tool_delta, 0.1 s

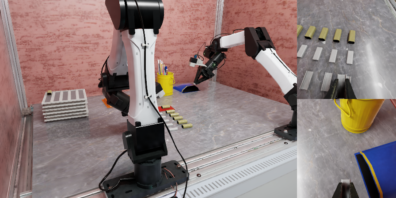R 266 289 1141, -63 77 -8, -13 0 99, 13. L 28 318 691, 74 59 34, 41 1 -91, 13. Camera 360, 0 32 95, 100 0 0

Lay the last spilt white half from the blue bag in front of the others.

R497500503501500500494 L501537498494502503494
